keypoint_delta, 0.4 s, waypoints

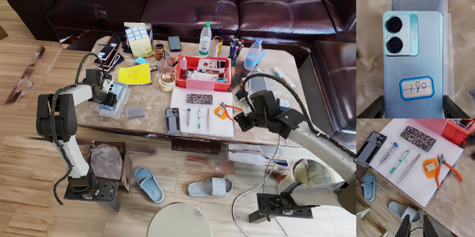R 252 737 470, -32 77 55, 86 0 51, 17. L -347 884 666, 7 88 46, 97 5 -25, 72. Camera 944, 1 85 53, 100 -1 0

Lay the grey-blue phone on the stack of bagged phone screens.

R500500500504500502496500498 L505495507496491512518492511
